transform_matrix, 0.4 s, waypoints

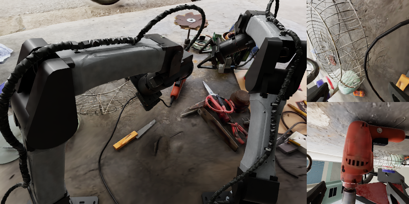R 510 -225 151, 25 76 -60, -96 26 -7, 93. L 321 45 150, 46 46 -76, -55 -52 -65, 92. Camera -68 -2 551, 65 -3 -76, -4 -100 1
right matrix: -0.101 -0.964 0.246 0.510 -0.599 0.256 0.759 -0.225 -0.794 -0.070 -0.603 0.151; gripper: 0.093
left matrix: 0.694 -0.553 0.461 0.321 -0.720 -0.520 0.460 0.045 -0.015 -0.651 -0.759 0.150; gripper: 0.092

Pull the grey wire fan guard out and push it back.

done
